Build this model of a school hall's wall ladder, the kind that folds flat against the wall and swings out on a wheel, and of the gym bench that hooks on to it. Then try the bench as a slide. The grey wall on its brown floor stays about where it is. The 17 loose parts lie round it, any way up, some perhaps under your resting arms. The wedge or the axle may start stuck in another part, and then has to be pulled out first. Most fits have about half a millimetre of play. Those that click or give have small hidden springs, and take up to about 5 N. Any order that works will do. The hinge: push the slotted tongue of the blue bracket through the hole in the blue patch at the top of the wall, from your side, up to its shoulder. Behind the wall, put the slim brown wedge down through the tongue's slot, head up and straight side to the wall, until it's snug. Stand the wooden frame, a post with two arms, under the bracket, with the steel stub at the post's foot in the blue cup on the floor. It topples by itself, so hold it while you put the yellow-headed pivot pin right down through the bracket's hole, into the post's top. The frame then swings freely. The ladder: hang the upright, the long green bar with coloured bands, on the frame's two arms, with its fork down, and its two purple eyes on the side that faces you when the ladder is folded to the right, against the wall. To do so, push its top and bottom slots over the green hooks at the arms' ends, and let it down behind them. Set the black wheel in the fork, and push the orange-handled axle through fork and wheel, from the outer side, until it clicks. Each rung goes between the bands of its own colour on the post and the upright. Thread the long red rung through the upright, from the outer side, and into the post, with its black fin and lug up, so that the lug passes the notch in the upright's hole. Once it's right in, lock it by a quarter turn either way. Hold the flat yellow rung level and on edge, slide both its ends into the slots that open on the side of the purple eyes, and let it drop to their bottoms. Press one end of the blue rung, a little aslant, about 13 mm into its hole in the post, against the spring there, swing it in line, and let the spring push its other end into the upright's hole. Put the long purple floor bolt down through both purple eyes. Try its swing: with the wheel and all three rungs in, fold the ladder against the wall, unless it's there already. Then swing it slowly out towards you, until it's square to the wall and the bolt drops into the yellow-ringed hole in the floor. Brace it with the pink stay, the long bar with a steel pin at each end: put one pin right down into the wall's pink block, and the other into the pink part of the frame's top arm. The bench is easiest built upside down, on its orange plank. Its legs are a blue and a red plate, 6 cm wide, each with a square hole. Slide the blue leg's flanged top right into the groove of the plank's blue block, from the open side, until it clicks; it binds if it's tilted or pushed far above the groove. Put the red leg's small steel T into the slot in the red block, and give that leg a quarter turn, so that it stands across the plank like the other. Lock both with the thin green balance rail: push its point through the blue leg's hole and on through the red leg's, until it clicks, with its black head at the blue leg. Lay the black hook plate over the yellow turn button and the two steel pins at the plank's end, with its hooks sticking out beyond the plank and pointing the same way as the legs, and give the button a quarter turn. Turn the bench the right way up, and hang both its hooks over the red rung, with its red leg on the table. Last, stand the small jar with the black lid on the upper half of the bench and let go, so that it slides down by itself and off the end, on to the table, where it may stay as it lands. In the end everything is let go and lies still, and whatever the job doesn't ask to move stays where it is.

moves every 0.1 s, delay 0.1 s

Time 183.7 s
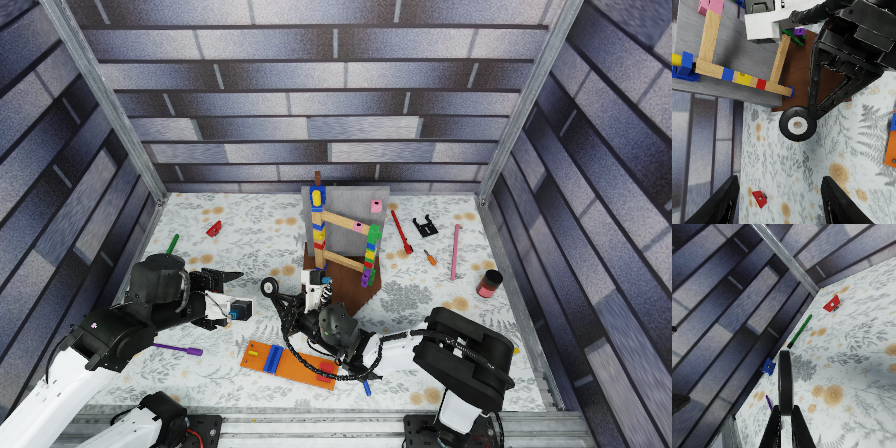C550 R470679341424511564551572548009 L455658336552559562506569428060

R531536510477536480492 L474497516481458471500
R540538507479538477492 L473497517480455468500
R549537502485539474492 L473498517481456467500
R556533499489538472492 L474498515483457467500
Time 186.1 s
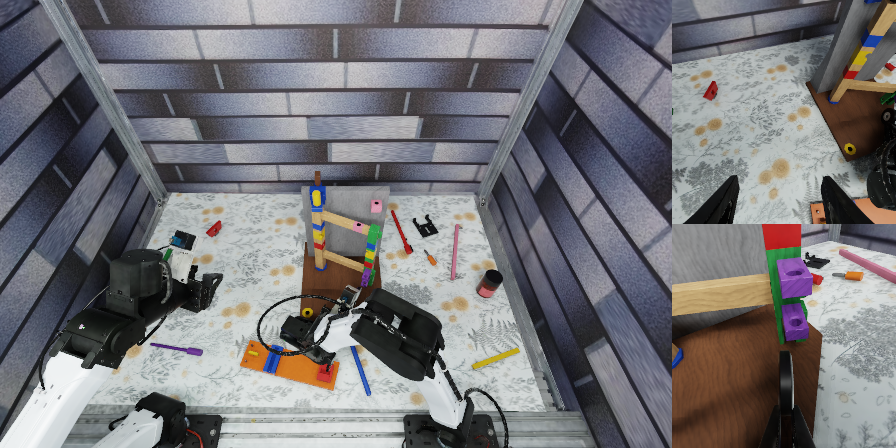C550 R517712355544534583587507451009 L437657344526559577595500468060

R511497497498500491492 L497497504502497500500
R511497497498500491492 L497497504502497500500
R511497497498500491492 L498497504502497500500
R511497497498500491492 L498497504502498500500
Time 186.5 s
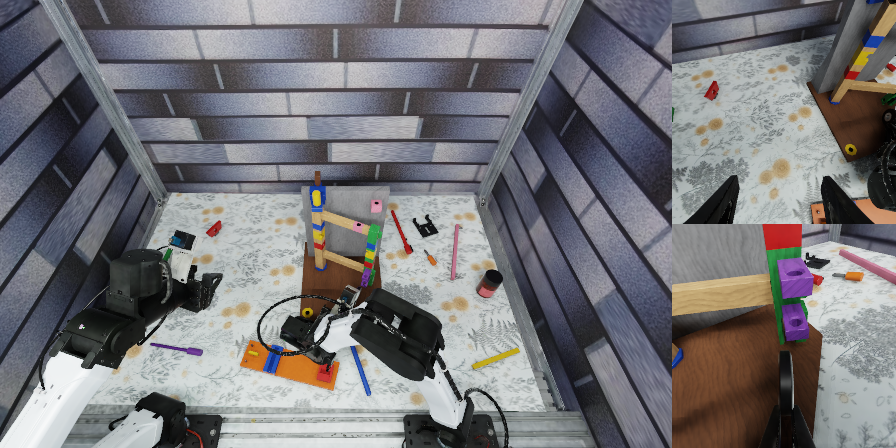C550 R517712355544534583587507451009 L437657344525559577595500469060

R511497497498500491492 L498497504
R511497497498500492492 L498497504
R509497498498500493492 L499497504
R506497498499500495492 L499497504
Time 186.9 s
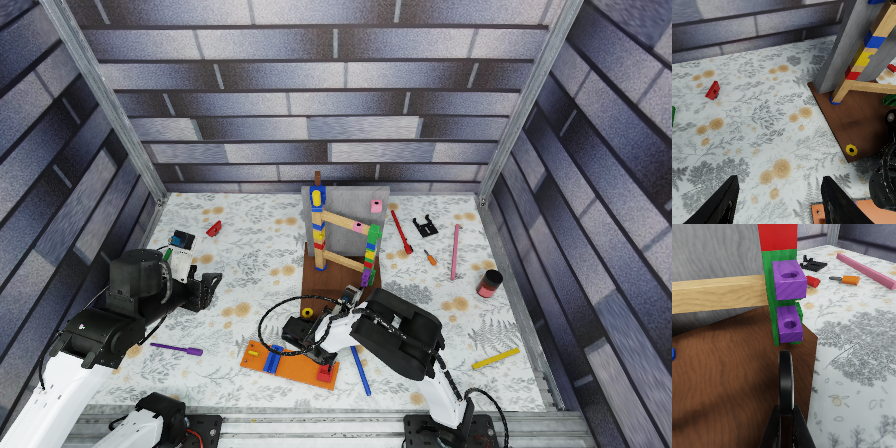C550 R519712354546533583587502451009 L437657344525559577595500469060

R503497499499500497492 L499497504
R502497499 L499497503
R502497499 L498497503
R501497499 L498498503
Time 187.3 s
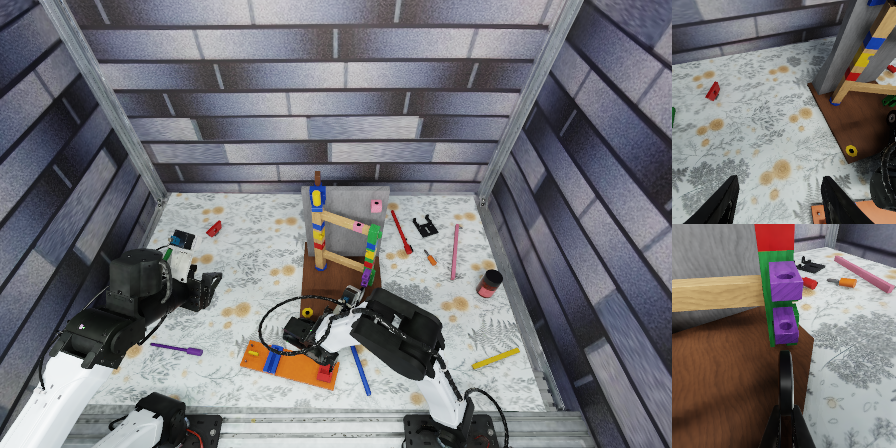C550 R520712354546533582587501451009 L437657344525558578595500469060

R501497499 L498499503
R501497500 L498499503
R501497500 L498499502
R501497500 L498499502
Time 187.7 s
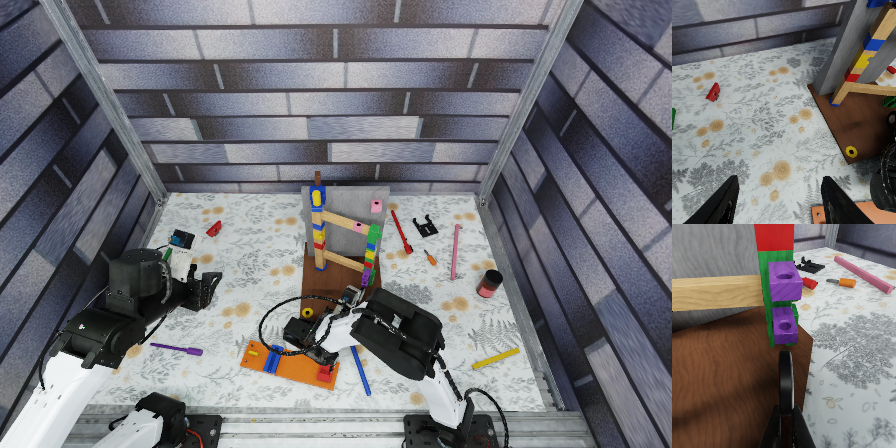C550 R520712354547533582587500451009 L437657345525557578595500469060

R501497500 L499499502
R500497499 L498500502
R500497499 L498500502
R500497499 L498500501
R500497500 L499500501
R500497500
R500497500 L499500502
R499497502 L499500502
R498497504500498500492
R498497506
R498497507
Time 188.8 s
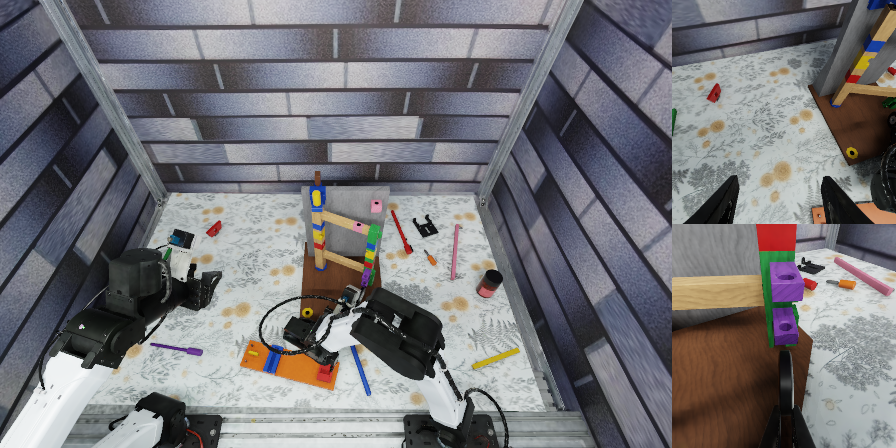C550 R520712355546532582587498452009 L437657345525557578595501470060

R497497507501498502492
R497497507501498503492
R497496506501498503492
R497496507501498504492
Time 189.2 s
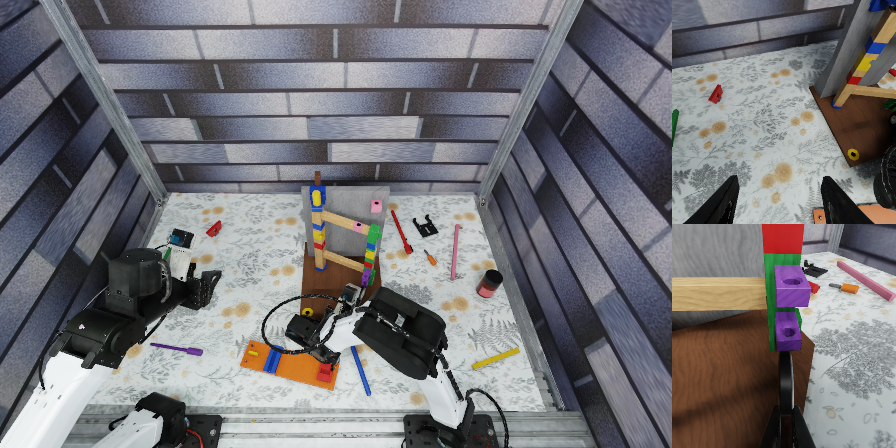C550 R521712356546532583588496453009 L436656345524557579595501470060

R497496506501498504492
R497496505501497504492
R496496505501497504492
R496496505501497505492
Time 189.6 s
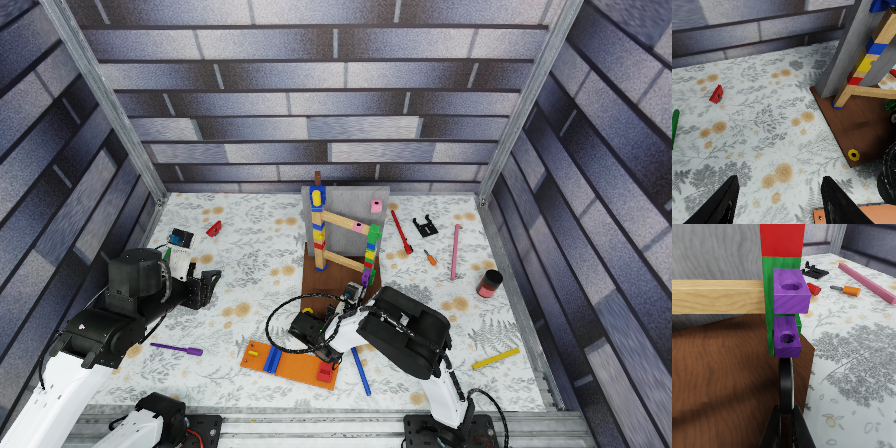C550 R522713357545531584589496454009 L436656345524557579596501470060

R495496505501497505492
R495496505500497505492
R494496505500497506492
R494496506500497506492
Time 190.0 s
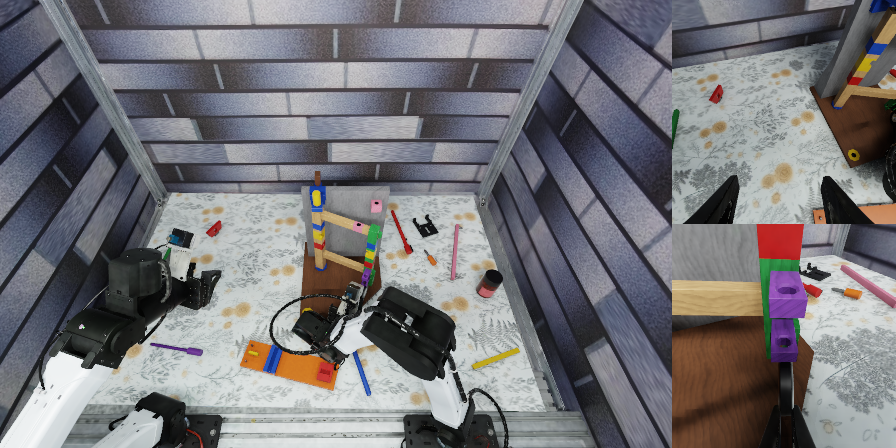C550 R523712357543531585590495456009 L436656345524557579596501470060

R495497506501497506492
R494497505501496505492
R494497505501496506492
R494496506501496506492
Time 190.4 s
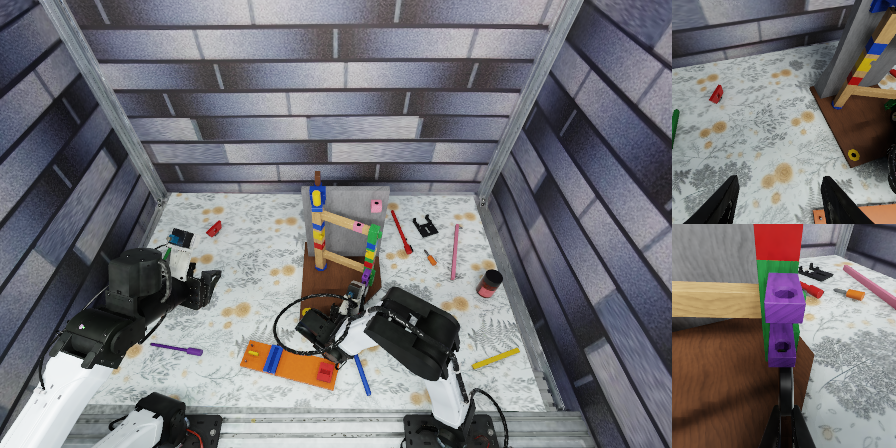C550 R524713358542531585591495458009 L436656345524557579596501470060

R494496506501496506492
R493496507501496506492
R493496506501496506492
R493496507501496506492
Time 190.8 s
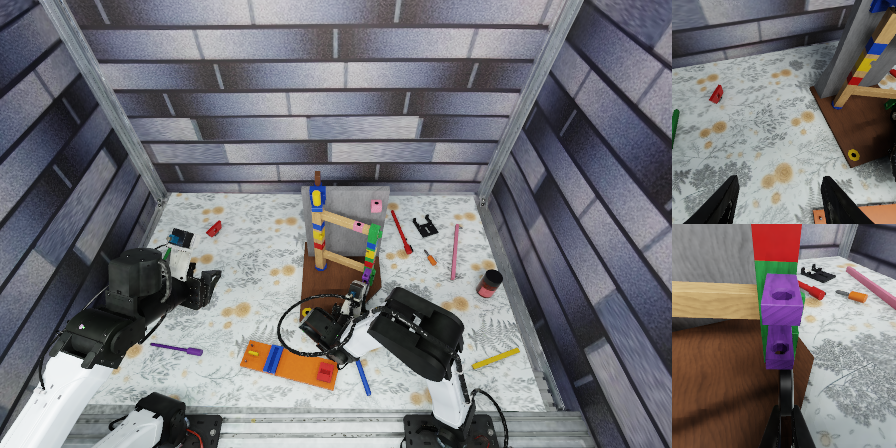C550 R525713359540531586591495460009 L436656345524557579596501470060

R493496506500495506492
R493496507500495506492
R493496507501495506492
R493496507501495506492
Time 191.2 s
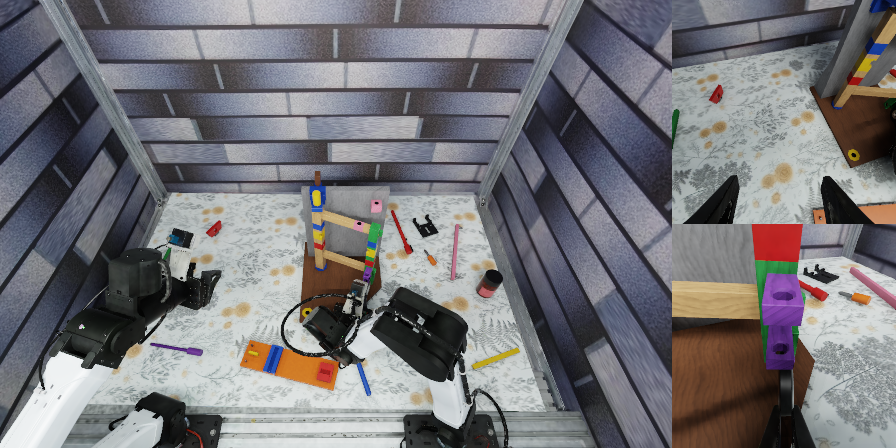C550 R525712359538532587592494462009 L436656345524557579596501470060

R492496507501495507492
R492496507501495507492
R492496507501494507492
R493496507501494506492
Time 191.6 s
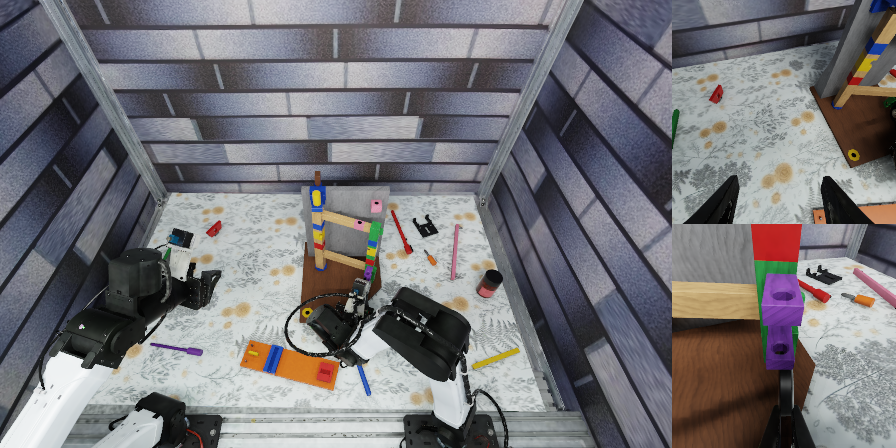C550 R526712360536532588593495464009 L436656345524557579596501470060

R493496507501494506492
R492496508501494506492
R492496508501493506492
R492496508500493506492
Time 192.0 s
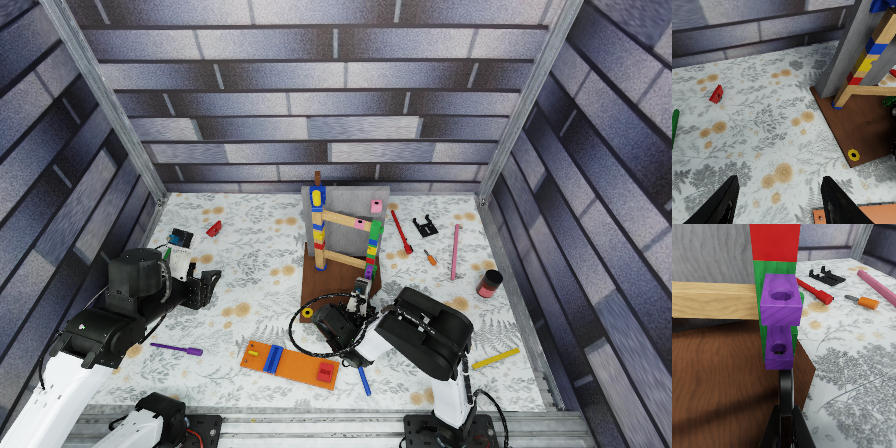C550 R527712361533532589594494467009 L436656345524557579596501470060

R491496507500494506492
R490496505501495506492
R490496504501495506492
R490496504501496506492
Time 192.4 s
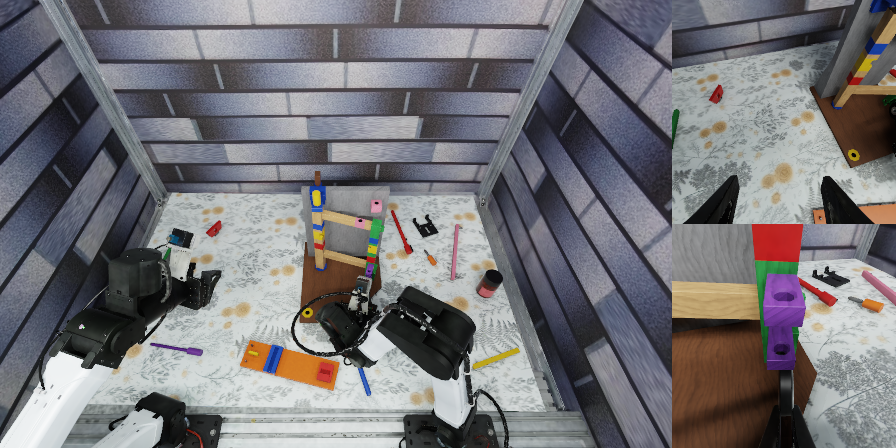C550 R527712362531532589595494469009 L436656345524557579596501470060

R490496504501496507492
R490496504501496507492
R490496504501496507492
R490496503501497506492
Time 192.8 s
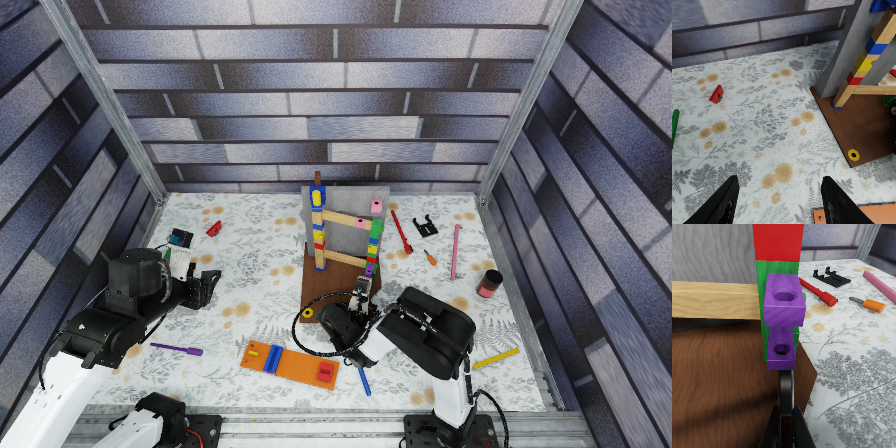C550 R527712362531532589595494469009 L436656345524557579596501470060

R490496503501497506492
R490496503501497506492
R490496503501497506492
R490496503501497506492
R490496504501497506492
R490496504501497506492
R490496503501497506492
R490496503501497506492
R490496503501497506492
R490496503501497506492
R490496504501497506492
R491496504501497506492
R492496503501497505492
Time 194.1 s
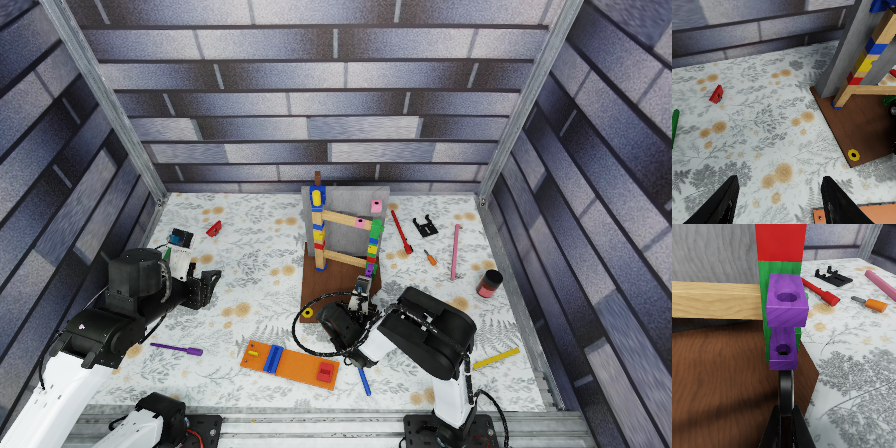C550 R527712362530533590595495470009 L436656345524557579596501470060

R493496503501498505492
R494496502501498504492
R495496502501499504492
R496496502502499503492
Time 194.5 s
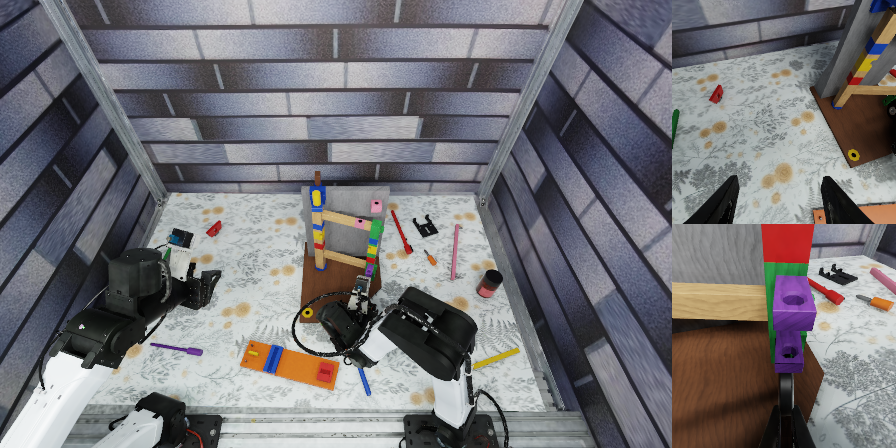C550 R526712362528534590596497471009 L436656345524557579596501470060

R497496503502498503492
R498496505502497503492
R499496506502496503492
R500496506502496503492
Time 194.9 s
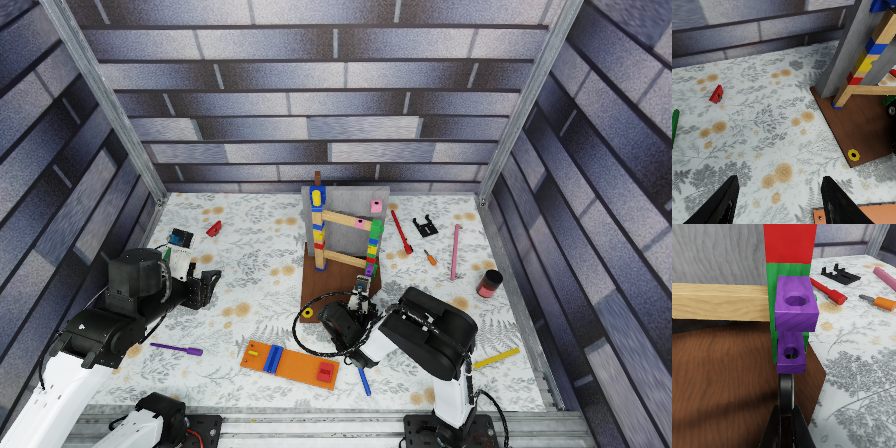C550 R526712363526534590596498473009 L436656345524557579596501470060

R499496506501495502492
R499496507501494502492
R499496507501494502492
R499496507502493502492
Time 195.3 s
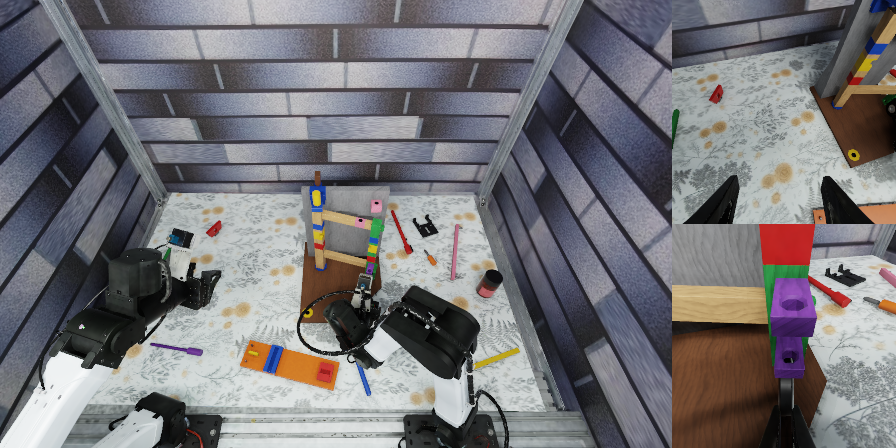C550 R527712364523534591597498476009 L436656345524557579596501470060

R499496507502493502492
R499496508502492502492
R499496509501492501492
R499496509501492501492
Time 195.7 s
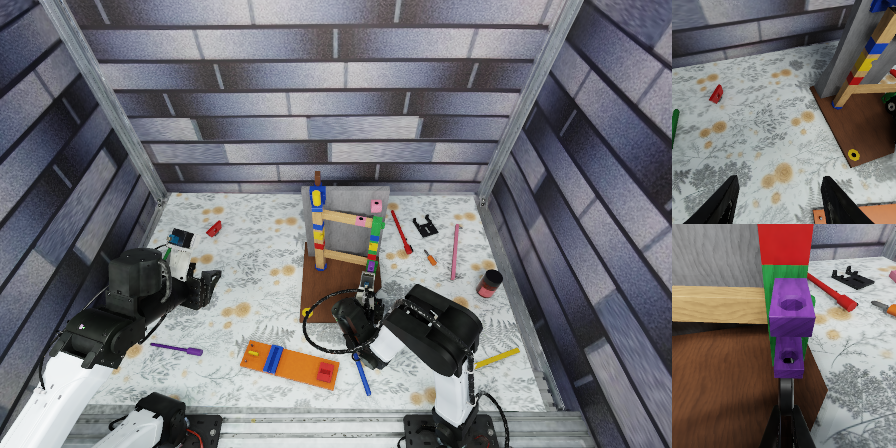C550 R528712366518534592598499482009 L436656345524557579596501470060

R499496509502492501492
R499496508502492501492
R499496508502492501492
R499497507502493501492
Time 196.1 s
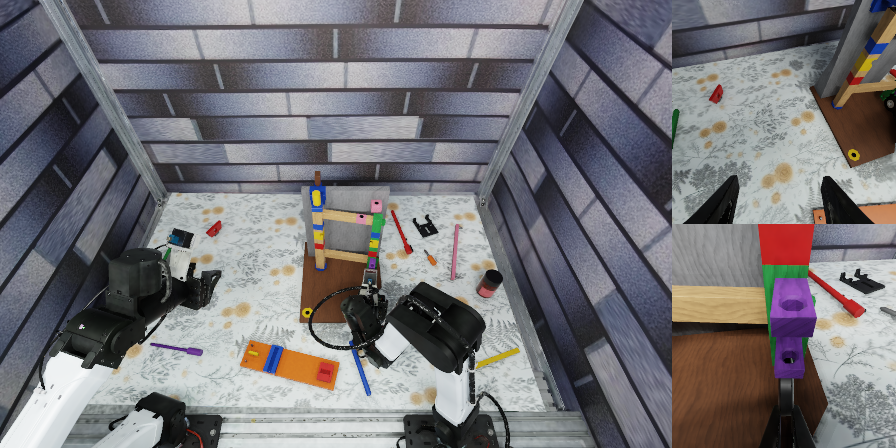C550 R529712368512534593599498488009 L436656345524557579596501470060

R499497507502493501492
R499497507502493502492
R499497507502494502492
R499497506502495501492
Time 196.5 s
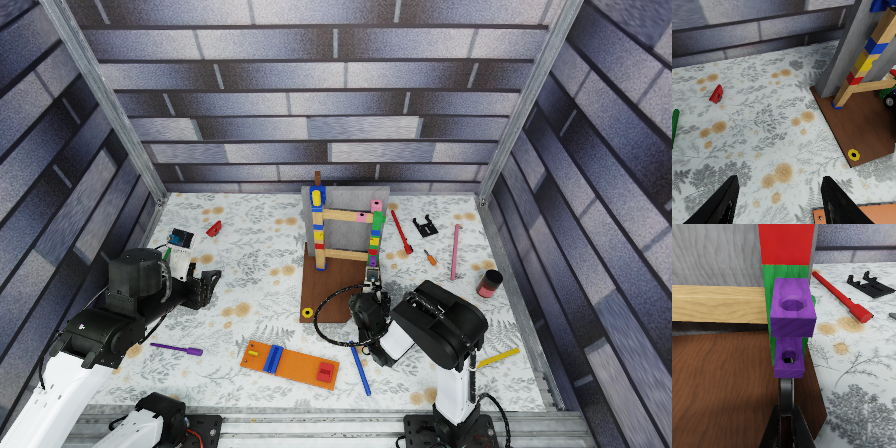C550 R530712370507535593600498493009 L436656345524557579596501470060

R498497505502495501492
R498498505502495501492
R498498505502495501492
R499498505502496501492
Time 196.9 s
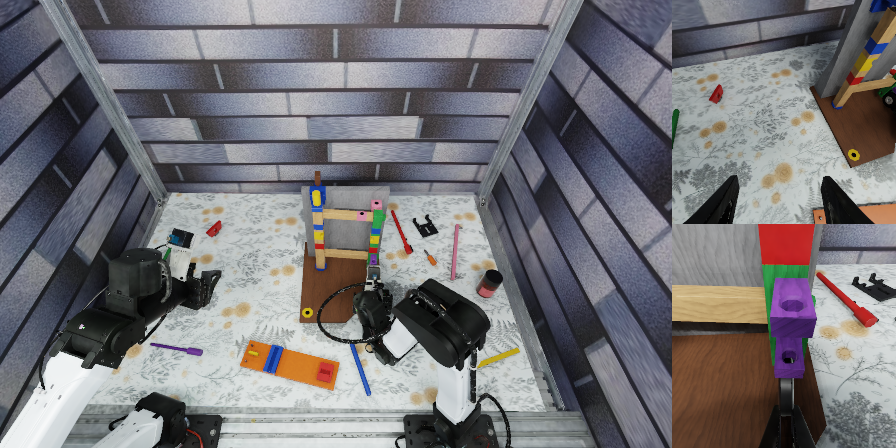C550 R531712371504535594600498496009 L436656345524557579596501470060

R499498504502496502492
R498498504502497502492
R498498504502497501492
R498498504502497501492
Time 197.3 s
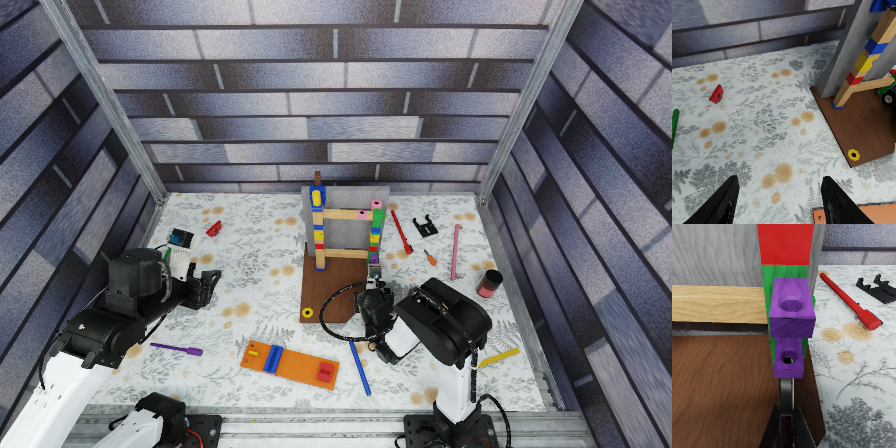C550 R531712372502535594600498498009 L436656345524557579596501470060

R498498504502497501492
R499498504502497501492
R499498503502497501492
R499498503502498501492
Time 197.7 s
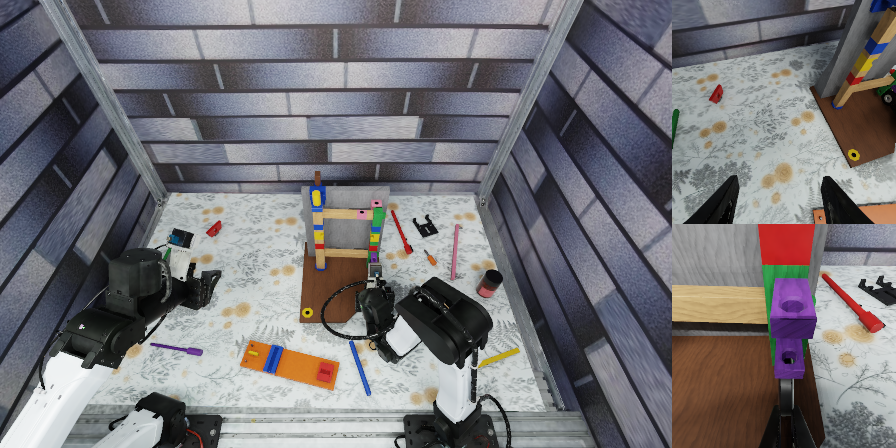C550 R531712372500535594600498500009 L436656345524557579596501470060

R499498502502498502492
R499498502502499502492
R499498502502499501492
R499498502
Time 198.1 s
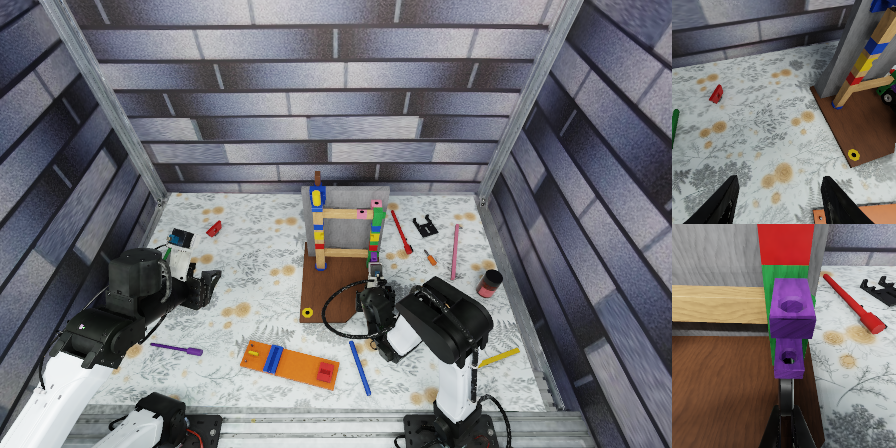C550 R532712373500535593600498501009 L436656345524557579596501470060

R499498502
R499498502
R499498502
R499498501
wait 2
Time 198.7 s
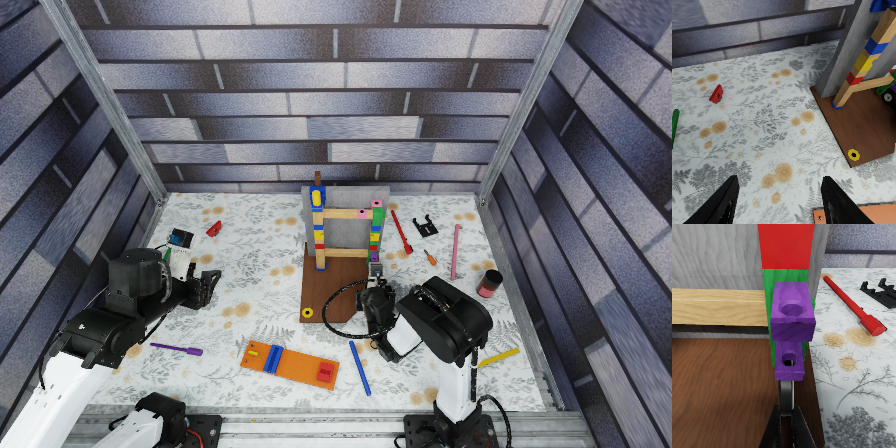C550 R532712373499534594600499501009 L436656345524557579596501470060

hold
hold
hold
hold
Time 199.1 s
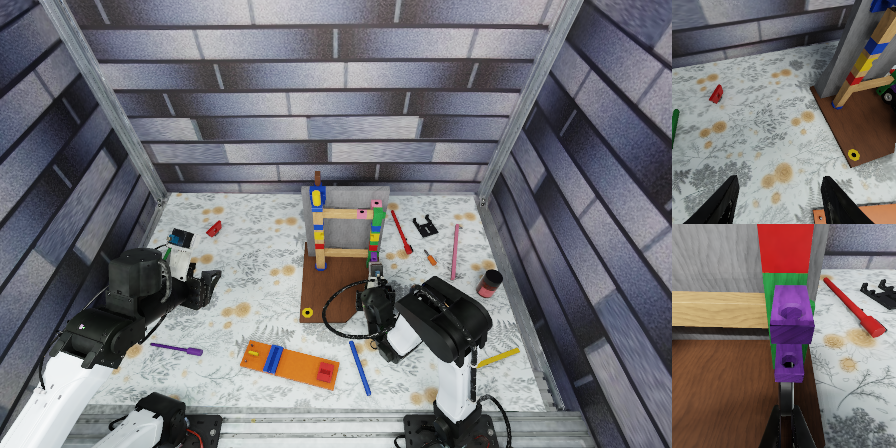C550 R531712373499534594600499501009 L436656345524557579596501470060

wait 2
R499501502
R499502504500499501492
R499501507
R499499510
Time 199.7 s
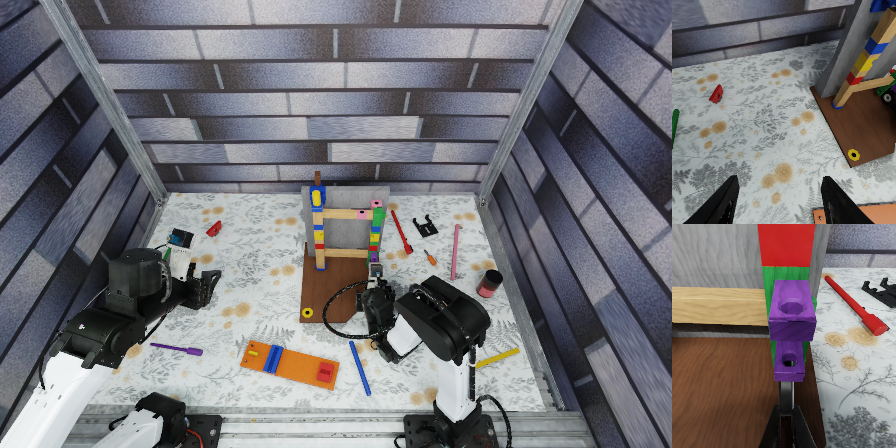C550 R531712373498534594600500502009 L436656345524557579596501470060

R498499511
R498499512
R498499512
R498499511
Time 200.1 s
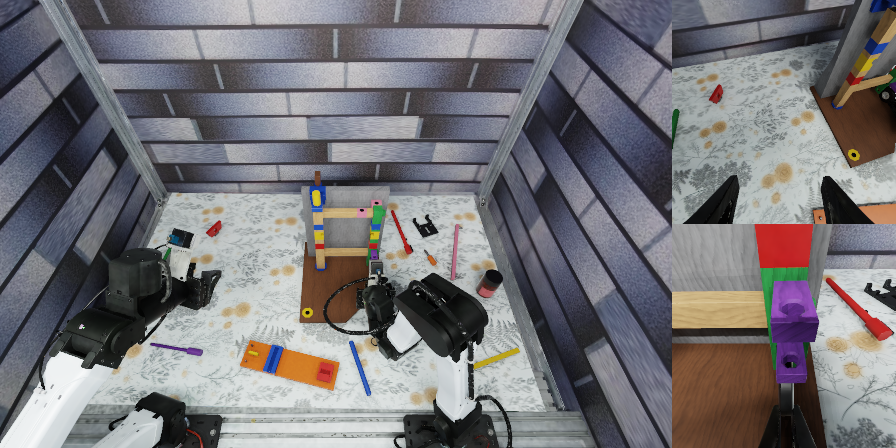C550 R531712376498533594600500502009 L436656345524557579596501470060

R498499511
R498500511
R499501511
R499501511
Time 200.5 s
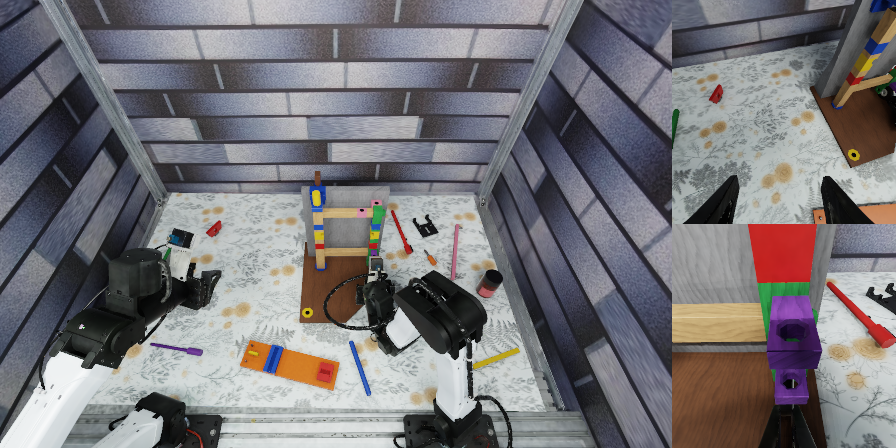C550 R531712379498533594600501502009 L436656345524557579596501470060

R499500511500501499491
R499500510
R499500507
R500498505
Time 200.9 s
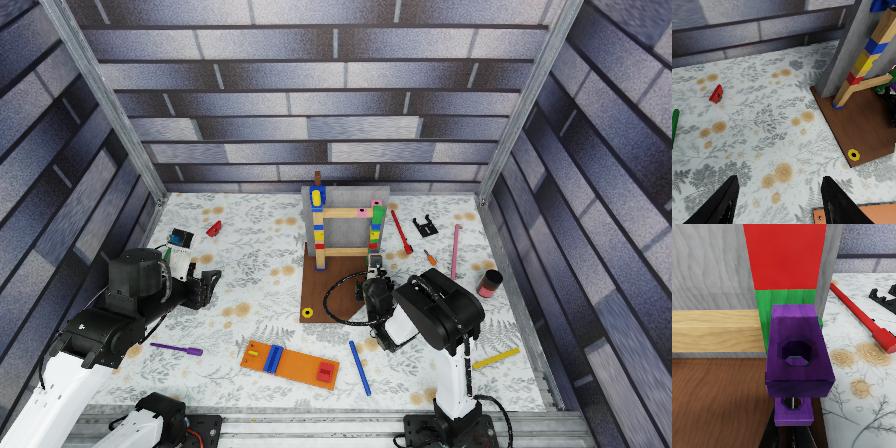C550 R531712381498533594600500502009 L436656345524557579596501470060

R500498504
R500498504
R500498504
R500498504
R500498504
R500499503
hold
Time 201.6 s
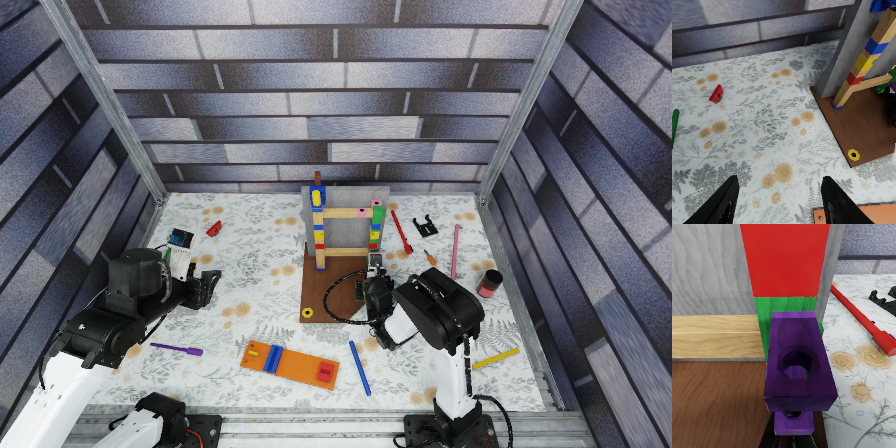C550 R531712381498533595600500502009 L436656345524557579596501470060

hold
hold
R500499501499500500537
R500499501500500500537
R500499500500500500526
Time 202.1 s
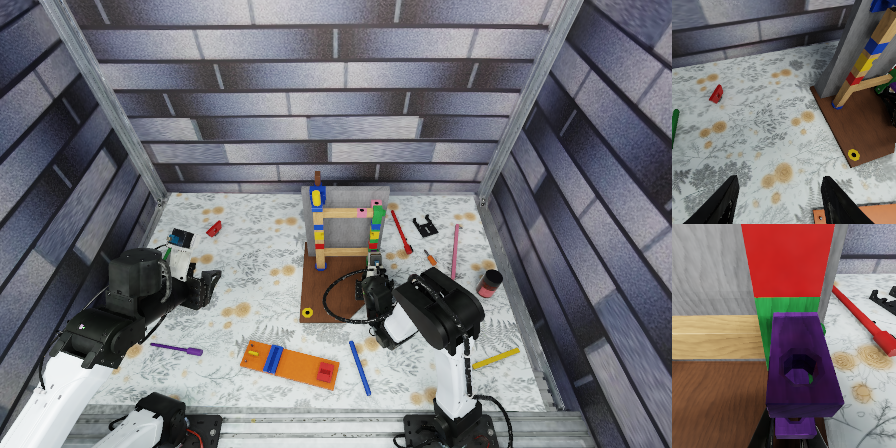C550 R531712382498533594600500502045 L436656345524557579596501470060

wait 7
R501498493
R502496486501502501500
R503498476500502500500
R503497470500502500500
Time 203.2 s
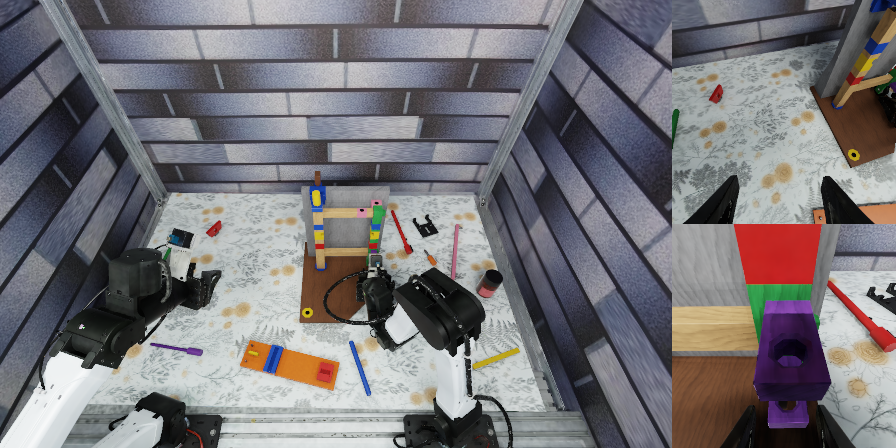C550 R532713379500535594600498501045 L436656345524557579596501470060

R503495468496498499500
R506494469493496497500
R516492474488494495500
R521496476484491492500
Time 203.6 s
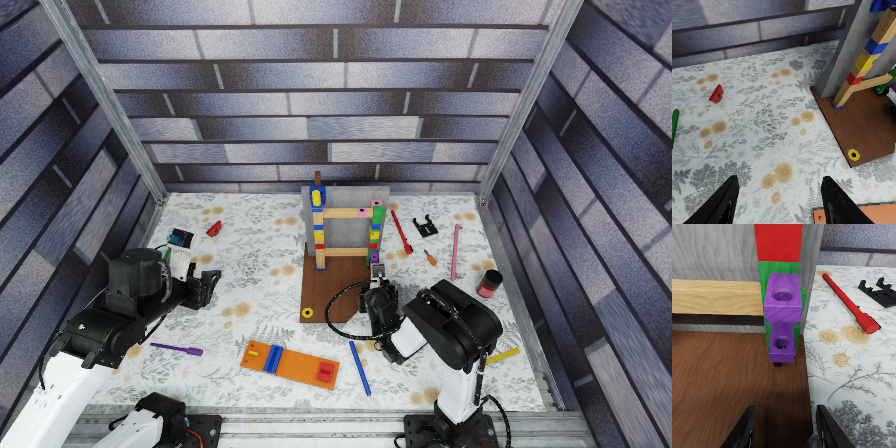C550 R534709370497538593600496504045 L436656345524557579596501470060

R532504480478488489500
R542512482474486487500
R549512493474485488500
R549505505475483491500
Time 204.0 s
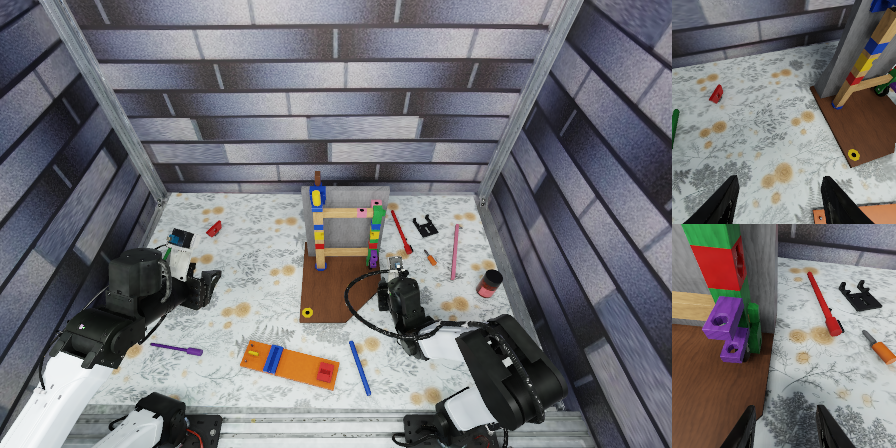C550 R550704368498551586599489509045 L436656345524557579596501470060

R546498518480482495500
R541495523484480499500
R534504519486480502500
R530514516487480505500
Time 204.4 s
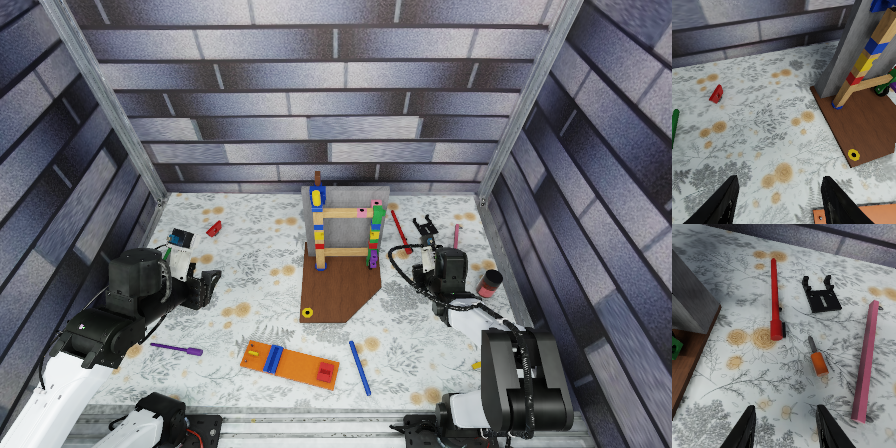C550 R571699379496562578598486517045 L436656345524557579596501470060

R522521511489482507500
R518521510491485508500
R509521509494488508500
R504520509496490508500
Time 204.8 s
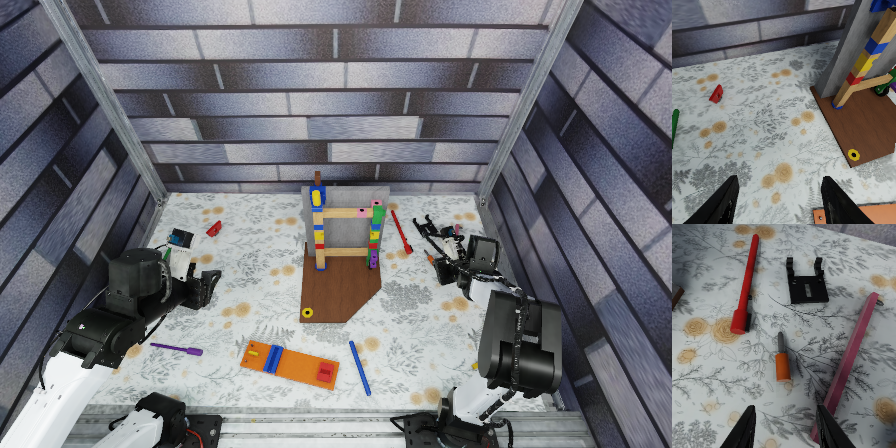C550 R583705384486569571596493527045 L436656345524557579596501470060

R497515506497492506500
R493511504498494505500
R492505503499495504500
R493503503499496504500
